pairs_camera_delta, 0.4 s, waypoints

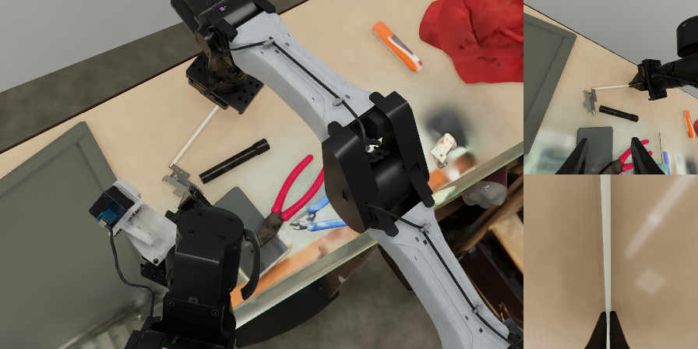R -65 -121 858, -16 25 96, 82 58 -2, 5. L -94 39 635, -23 -52 83, 66 -70 -26, 40. Camera 775, 0 -35 -94

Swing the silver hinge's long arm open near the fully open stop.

R: position x=+11 y=-6 z=-58 rotation rx=-0.8 ry=+0.6 rz=-0.2 grip=-5 | L: position x=+0 y=+0 z=+0 grip=-1
